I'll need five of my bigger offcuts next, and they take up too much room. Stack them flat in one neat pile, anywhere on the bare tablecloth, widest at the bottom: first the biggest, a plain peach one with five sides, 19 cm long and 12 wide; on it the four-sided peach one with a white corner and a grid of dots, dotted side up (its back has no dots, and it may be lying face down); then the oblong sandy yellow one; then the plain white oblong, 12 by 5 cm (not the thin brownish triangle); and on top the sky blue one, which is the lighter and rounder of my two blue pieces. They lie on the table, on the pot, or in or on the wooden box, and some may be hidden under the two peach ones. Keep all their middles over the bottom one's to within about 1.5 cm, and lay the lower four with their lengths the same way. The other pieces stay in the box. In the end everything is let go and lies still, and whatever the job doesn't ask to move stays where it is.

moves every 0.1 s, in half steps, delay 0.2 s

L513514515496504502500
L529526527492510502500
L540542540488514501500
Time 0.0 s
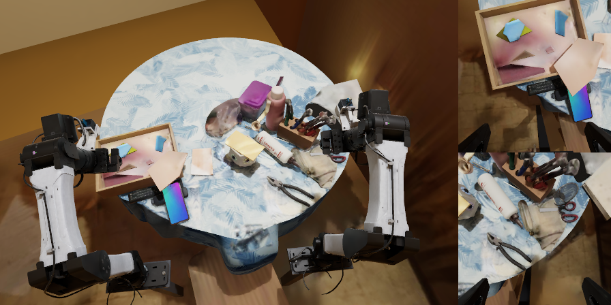C557 R577665363499590544600499505094 L401666349497590544600499508095

L544550546484514503500
L544552548484512503500
L544548548486512505500
L542546548486512505500
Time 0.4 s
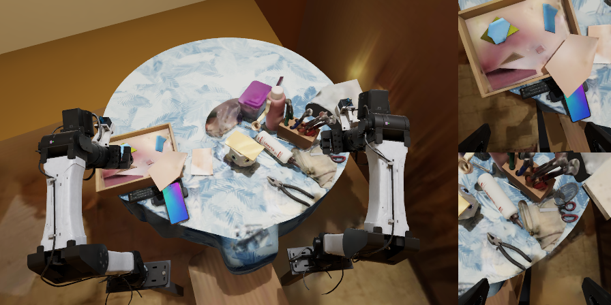C557 R577665363499590544600499505094 L408672355501592538600500499095

L542544548488512505500
L542542550488514505500
L543536552490514505500
L543532552492514506500
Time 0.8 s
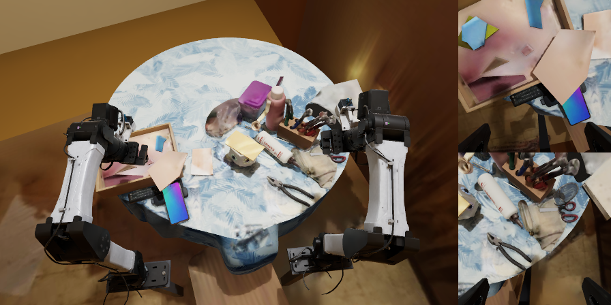C557 R577665363499590544600499505094 L417683363502596527599501489095

L544534550490514505500
L544538548488514505500
L544538548488514505500
L544542546486516505500
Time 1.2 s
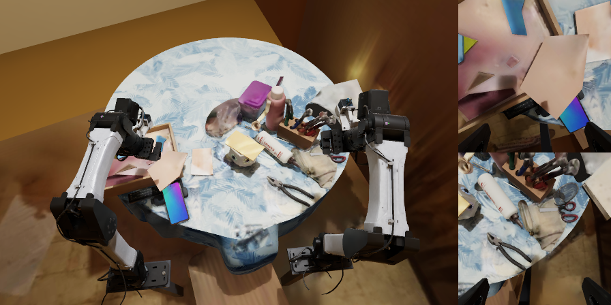C557 R577665363499590544600499505094 L423689370503598522598502481095

L544542542486518505500
L544542540484518505500
L542544534484518505500
L529530517486514505500
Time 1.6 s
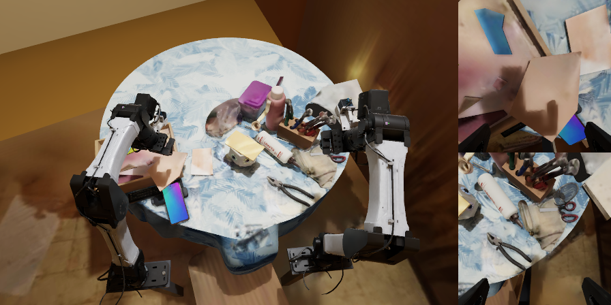C557 R577665363499590544600499505094 L432698381503599515596501472095

L524528509486512505500
L520524507486512505500
L521524511488512505500
L518524503488510505500
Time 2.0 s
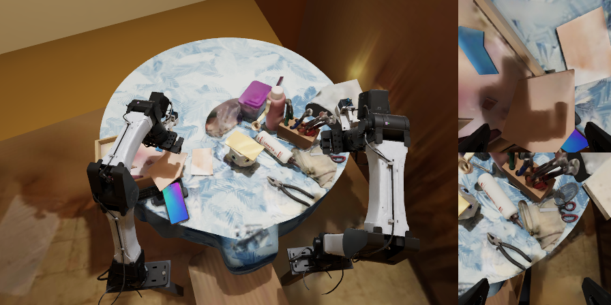C557 R577665363499590544600499505094 L437703386503599511594501466095

L512524497486510505500
L508518494488508503500
L506516496490508503500
L508518492488508503500
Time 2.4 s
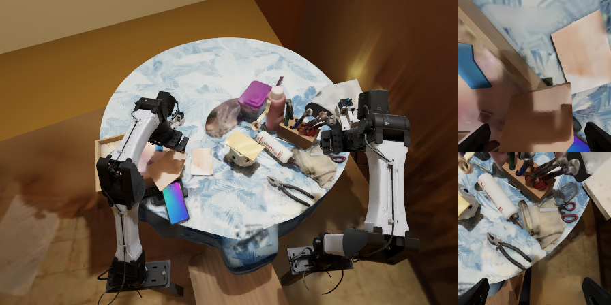C557 R577665363499590544600499505094 L439707388502600508593501462095

L508518492488508503500
L510518495490508503500
L508518492488508503500
L506512490490506503500
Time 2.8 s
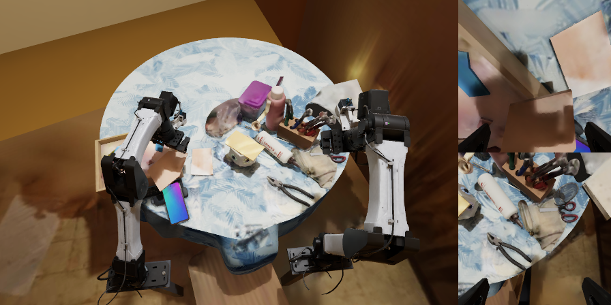C557 R577665363499590544600499505094 L440709390502600506591501460095

L505508488492504504500
L503504484492502504500
L501504484492502504500
L501504484492502504500
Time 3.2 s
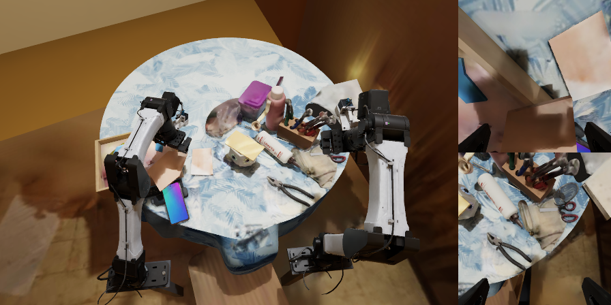C557 R577665363499590544600499505094 L441710391502600505591500458095

L499504484492502504500
L501504484492502504500
L501504484492502504500
L499504484492502504500
L499504484492502504500
L499504484492502504500
L499504484492502504500
L499504484492502504500
L501504486492502502500
L500504492494502502500
L500502496
hold
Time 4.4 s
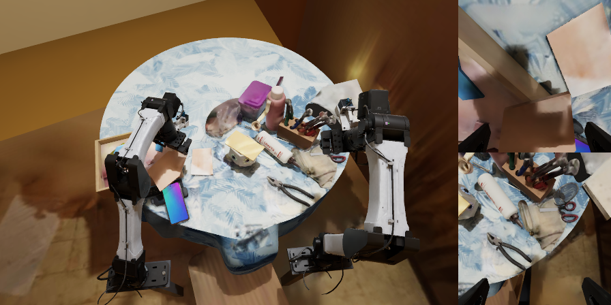C557 R577665363499590544600499505094 L441711389501600502591500458095

hold
hold
hold
L504514506
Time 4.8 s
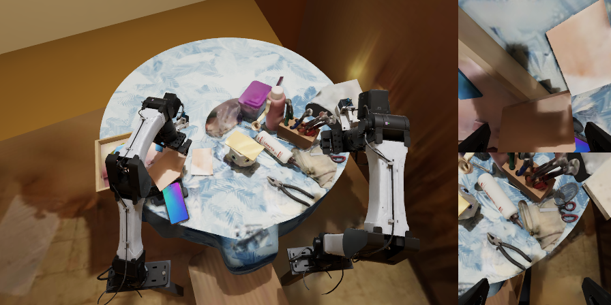C557 R577665363499590544600499505094 L441711389501600501591500458095

L506528508
L505536510
L505534510
L502534504
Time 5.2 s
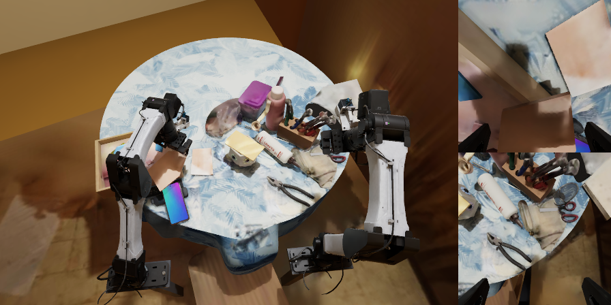C557 R577665363499590544600499505094 L441712389501600501590500457095

L498530498
L496530494
L498514498
L496500500
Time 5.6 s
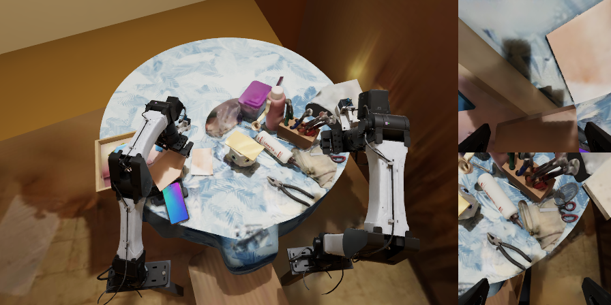C557 R577665363499590544600499505094 L441718388500600498590499457095

L494492496506500496500
L493492490
L494480494508500496500
L498470500510498497500
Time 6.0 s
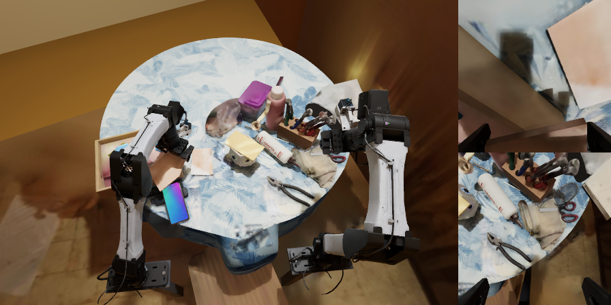C557 R577665363499590544600499505094 L441723387499600496590499457095

L498466504510498497500
L498470504510498497500
L498472502508498496500
L500472502508498496500
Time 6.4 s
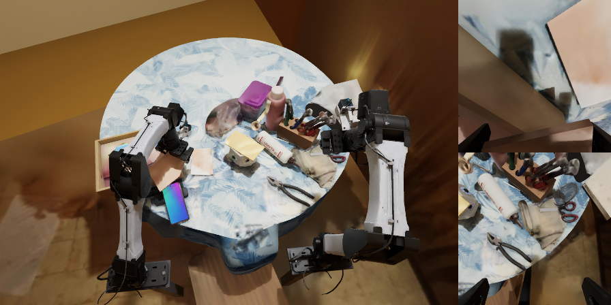C557 R577665363499590544600499505094 L441722387499600497590499456095

L498472502508498496500
L498472502508498496500
L498472502508498496500
L498472502508498496500
L498472502508498496500
L500474502508498496500
L500484502
L498496500
L498506500
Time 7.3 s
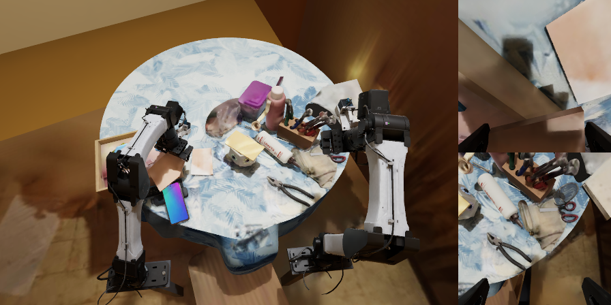C557 R577665363499590544600499505094 L441718387500600501590500456095

L498508498
L498504500
L498504500
L498504500
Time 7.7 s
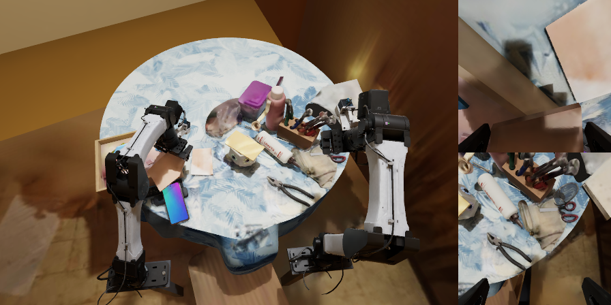C557 R577665363499590544600499505094 L441718387500600501590500456095

L498504500
L498504500
L498504500
L498504500
L498504500
L498504500
L498504500498500500460
L498504500498500500460
L500504500498500500460
L500504498498500500460
L500504498498500500460
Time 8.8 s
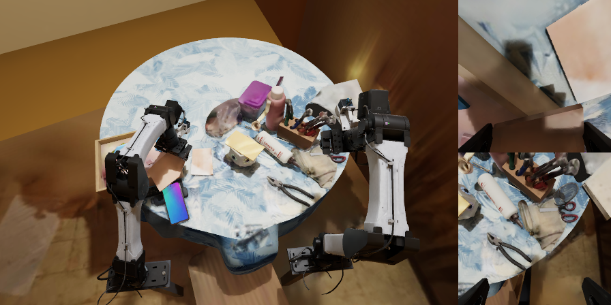C557 R577665363499590544600499505094 L441718387500600501590500456088

L502480496
L506456496500500498490
L527442485502508498490
L549440474502518498490
L566454455500532500490
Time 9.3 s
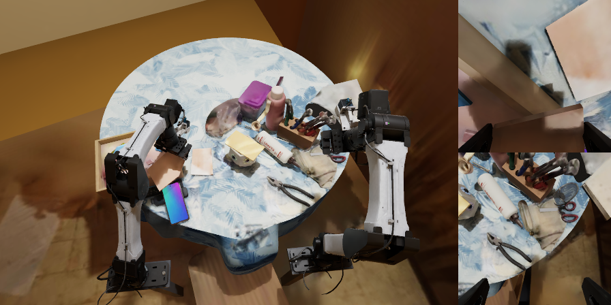C557 R577665363499590544600499505094 L441714388501600503590501456088

L583460448502544500490
L585468448504552498490
L579482448504552498490
L574496452504552498490
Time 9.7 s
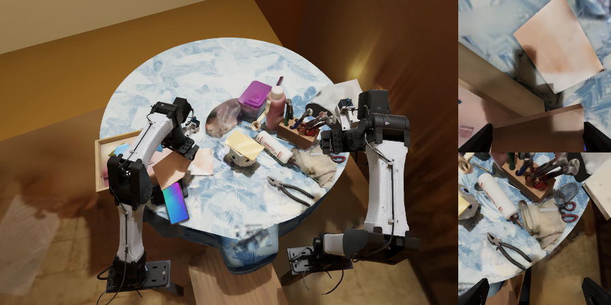C557 R577665363499590544600499505094 L453710381501600503580501441088

L576504456504552498490
L580506458506554498490
L580506460506554498490
L580506460506554498490
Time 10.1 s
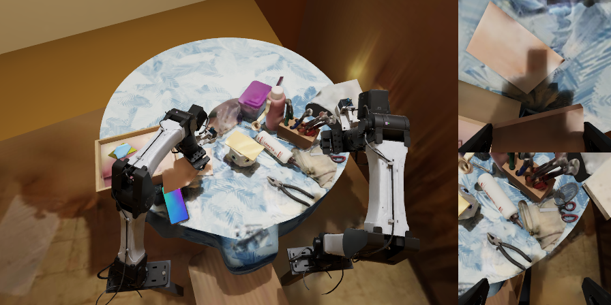C557 R577665363499590544600499505094 L464711373502600503562501422088

L576508460506552498490
L574512460506552498490
L574514458504552498490
L574516460504554498490
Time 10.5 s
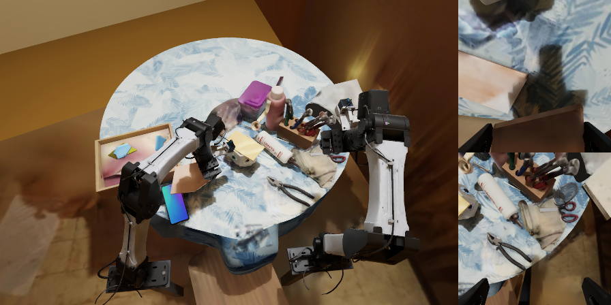C557 R577665363499590544600499505094 L476714366502600503539502408088

L574520460504554498490
L572532458502554500490
L568540455500554502490
L568550455498554504490
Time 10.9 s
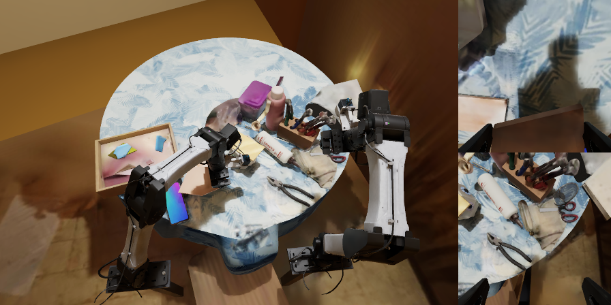C557 R577665363499590544600499505094 L487716359505600505513504401088

L564562457496552506490
L546558468496538508490
L537558474496534508490
L533552478498532506490
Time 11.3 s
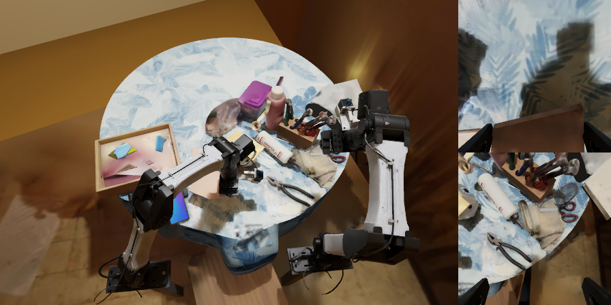C557 R577665363499590544600499505094 L497721352505600504488505401088

L531552480498532506490
L527550481498526506490
L519552483496520506490
L511550489496516506490
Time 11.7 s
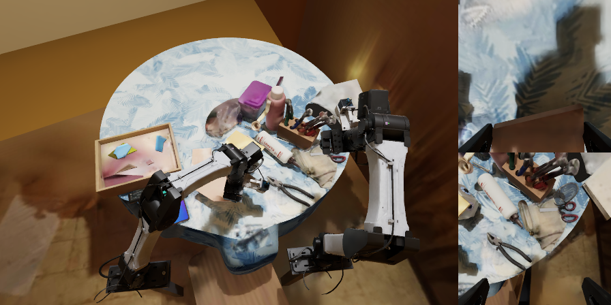C557 R577665363499590544600499505094 L502724350505600504475505403088

L506548490496512506490
L506548490496510506490
L509548488496510508490
L509548486496510508490
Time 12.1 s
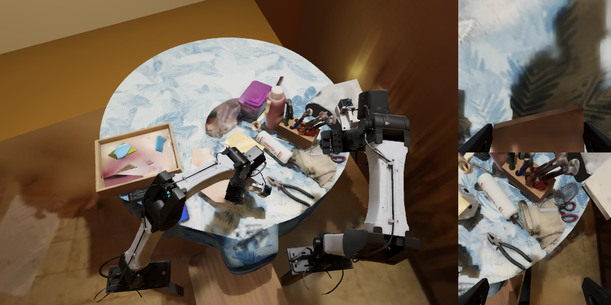C557 R577665363499590544600499505094 L503727349505600504470505405088

L509548486496510508490
L505542488496508506490
L502534492496506506490
L498532492496504506490
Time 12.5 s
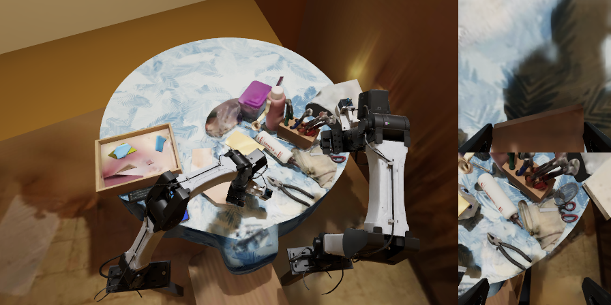C557 R577665363499590544600499505094 L504730349504600503467504406088

L500528492496504506490
L500528492496504506490
L498528492496504506490
L498528492496502506490
L498528492496502506490
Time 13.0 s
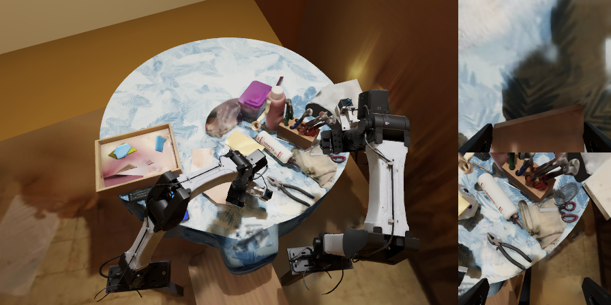C557 R577665363499590544600499505094 L504731349505600503466505406088

L498528490496502506490
L498528490496502506490
L498528492496502506490
L498526492496502506490
L500526492496502506490
L498526492496502506490
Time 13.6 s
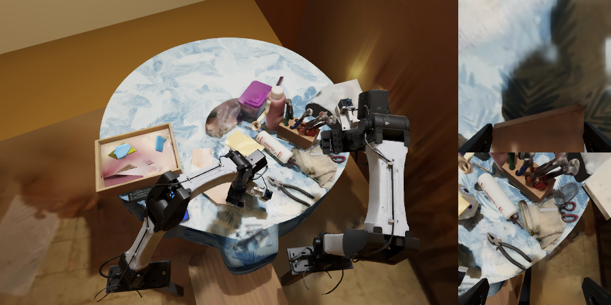C557 R577665363499590544600499505094 L504731349505600503466505406088

L498526492496502506490
L498526492496502506490
L498526492496502506490
L498526492496502506490
L500524492496502506490
L500516492496502504490
L502506496
hold
L502496498
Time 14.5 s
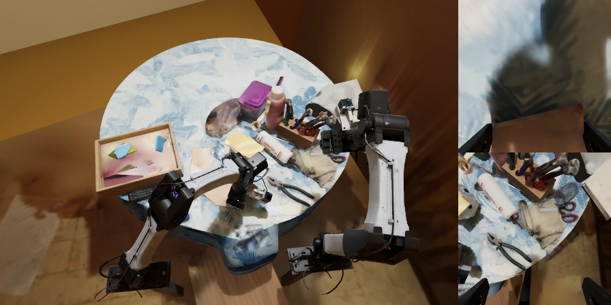C557 R577665363499590544600499505094 L504735348502600501465502406088

L502496498
L502496498
L502496498
L502502498
L504508498500500500490
L504508498
L502508498
L502506498500498500514
L500506500500498500508
L498506498500498502507
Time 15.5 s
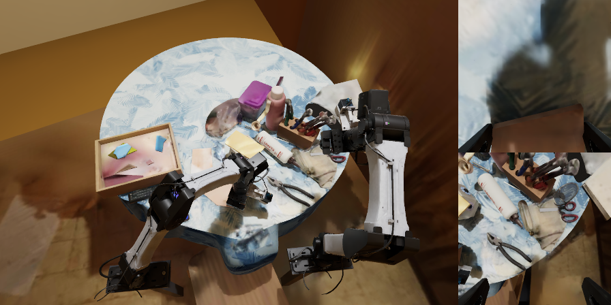C557 R577665363499590544600499505094 L504735348502600501465502406088

L498506498
L498506498
L498506498
L498496500
L498486500
L496468502500488500500
L496450506500478500500
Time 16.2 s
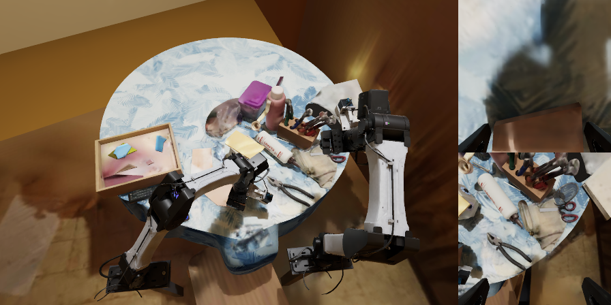C557 R577665363499590544600499505094 L504735348502600501465502407094

L491436520502464496500
L485428529504454496500
L474432537504448496500
L466430546504442494500
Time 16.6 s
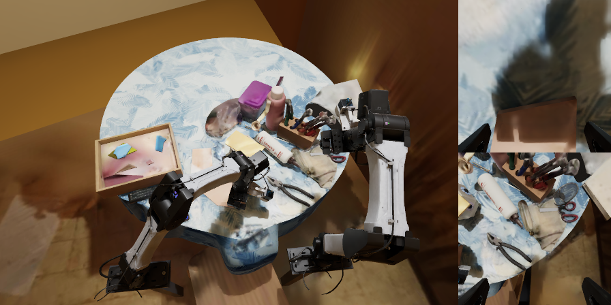C557 R577665363499590544600499505094 L504731348501600501475501403094

L461432552504440494500
L461432554506440494500
L463434554506442492500
L463438552506442492500
